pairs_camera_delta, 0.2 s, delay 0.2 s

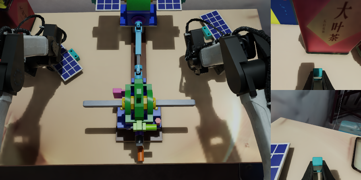R 351 -124 953, 86 -18 48, 38 84 -38, 15. L -430 -94 941, -89 9 44, 10 -91 40, 15. Camera 856, -1 -41 -91

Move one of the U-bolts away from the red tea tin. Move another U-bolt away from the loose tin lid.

R: position x=-2 y=-15 z=-35 rotation rx=-1.6 ry=-0.1 rz=-0.8 grip=-15 | L: position x=+1 y=+1 z=+1 rotation rx=-0.5 ry=+0.6 rz=-0.2 grip=-15
